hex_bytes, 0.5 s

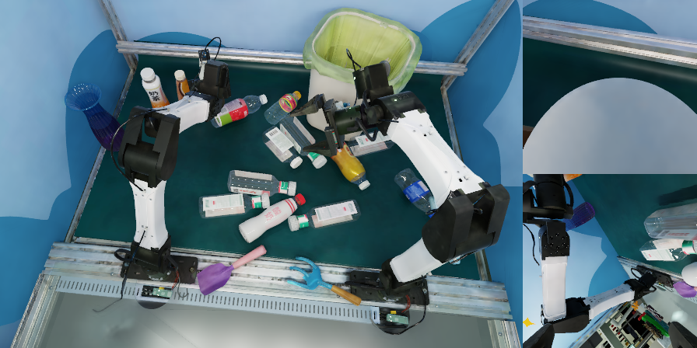R 102 631 438, -88 47 5, 38 76 -54, 89. L -165 777 731, -22 51 83, 97 3 24, 78. Camera 890, 1 89 46, 100 -1 0

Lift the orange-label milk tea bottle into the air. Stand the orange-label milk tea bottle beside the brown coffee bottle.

80080080080080080000D9487D039D8238077F021A
